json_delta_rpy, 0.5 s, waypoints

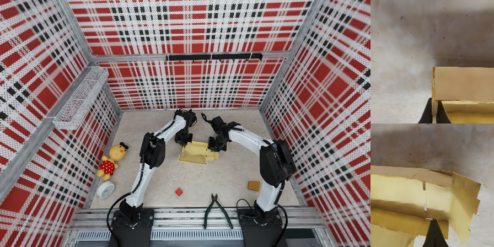R 329 -110 96, 9 24 -97, -15 -95 -26, 0. L 377 58 68, -11 2 -99, -17 -99 0, 5. Camera -123 35 884, 64 1 -77, 0 -100 -2

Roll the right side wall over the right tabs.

{"right": {"position": {"x": -2.1, "y": 3.7, "z": 22.8}, "rotation": {"roll": -0.3, "pitch": -6.4, "yaw": -2.5}}, "left": {"position": {"x": 0.2, "y": 1.5, "z": 0.0}, "rotation": {"roll": 0.5, "pitch": -0.1, "yaw": -0.3}, "grip": 0.00}}
